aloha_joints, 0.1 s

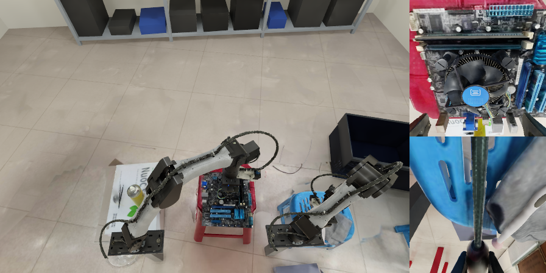R joints -58 120 28 -8 13 -54, 56 -470 334, -27 1 -96, -5 -100 0, 22. L joints -62 126 112 -76 0 33, 202 -67 554, 0 0 -100, -100 9 0, 92. Camera -162 30 1423, 56 0 -83, -4 -100 -2
[-1.083, 2.207, 1.958, -1.326, -0.005, 0.583, 0.99, -1.007, 2.089, 0.490, -0.135, 0.225, -0.943, 0.24]

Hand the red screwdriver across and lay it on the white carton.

[-1.081, 2.206, 1.956, -1.324, 0.002, 0.585, 1.00, -1.006, 2.086, 0.490, -0.141, 0.223, -0.941, 0.17]
